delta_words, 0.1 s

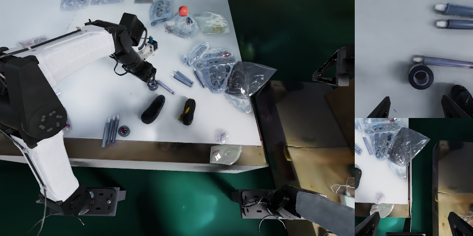R 353 250 216, 0 89 46, 100 1 -2, 95. L -136 475 416, 16 95 27, 82 2 -57, 70. Camera 554, -1 91 42, 100 1 0

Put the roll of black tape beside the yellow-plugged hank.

L right 6 down 5 near 1 tipnear 1 cw 2 open 1
